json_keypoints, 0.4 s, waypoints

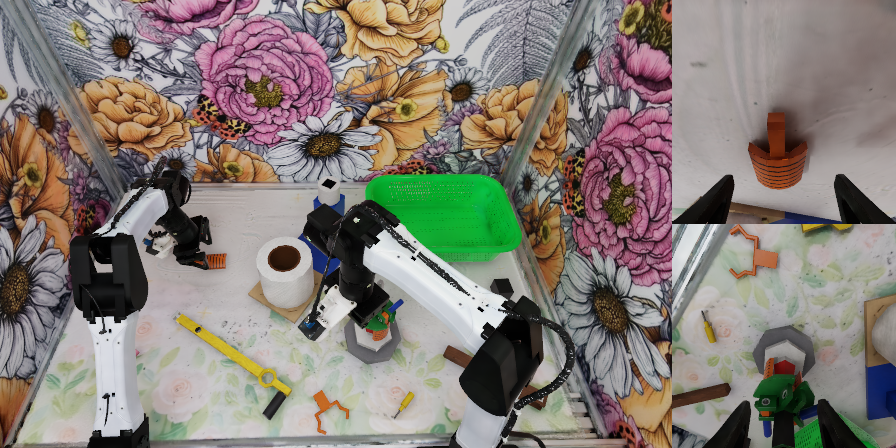R 217 -91 195, -2 1 -100, 75 66 0, 49. L 477 266 36, 6 -26 -96, 100 8 4, 73. Camera -145 -50 876, 65 -1 -76, -2 -100 0
{"right": {"points": [219.1, -92.6, 314.6, 191.0, -113.8, 194.8, 242.8, -68.1, 194.4]}, "left": {"points": [470.3, 297.3, 152.1, 523.2, 270.0, 38.1, 430.6, 262.3, 34.8]}}

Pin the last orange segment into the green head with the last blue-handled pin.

{"right": {"points": [219.2, -92.5, 314.8, 190.7, -114.1, 194.9, 243.3, -67.6, 194.6]}, "left": {"points": [468.9, 289.8, 132.9, 519.6, 262.9, 17.6, 426.2, 255.8, 16.2]}}
